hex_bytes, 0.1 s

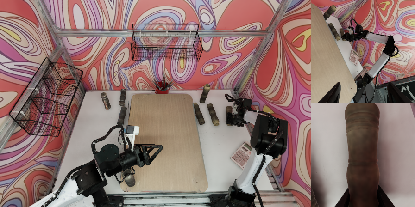R 482 878 570, 3 90 44, 97 9 -25, 36. L 3 586 260, 88 14 46, 36 -82 -44, 69. Camera 894, 0 78 63, 100 -1 0

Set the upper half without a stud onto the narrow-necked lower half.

800800800800800800AAD8037F481F7C5846786384
